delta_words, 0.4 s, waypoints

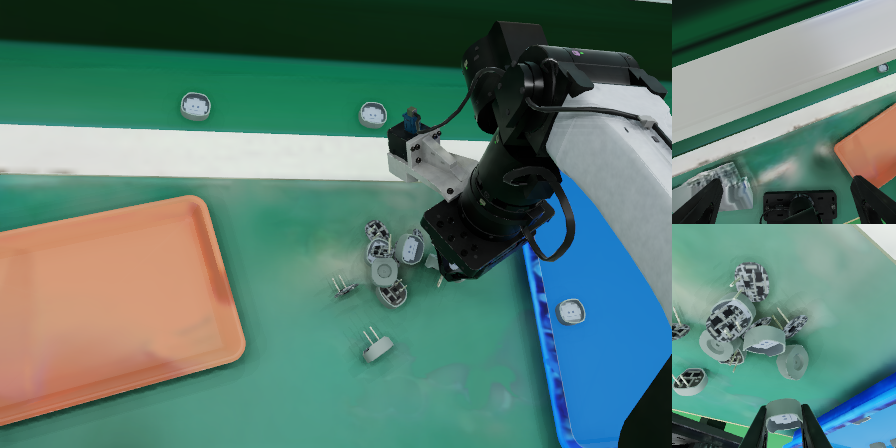R 291 643 223, 10 98 -18, 81 3 59, 25. L -293 403 272, 13 88 45, 97 -1 -26, 95. Camera 705, 24 90 35, 97 -26 0

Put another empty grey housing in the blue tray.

R right 118 up 3 away 21 tipaway 9 ccw 3 tipleft 5 close 11 L right 0
